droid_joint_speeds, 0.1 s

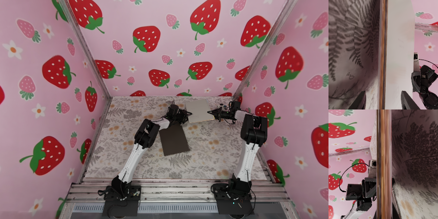R joints -14 134 92 -20 -71 36, 512 -274 78, 39 87 -29, -22 -22 -95, 9. L joints -32 150 107 19 34 -83, 510 -127 41, 34 -88 -34, 23 -27 93, 47. Camera -113 68 887, 63 0 -77, 0 -100 -1

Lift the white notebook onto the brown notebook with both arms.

[0.00, 0.00, 0.00, 0.00, 0.00, 0.00, 1.00, 0.00, 0.01, 0.02, -0.01, 0.00, 0.00, 0.51]
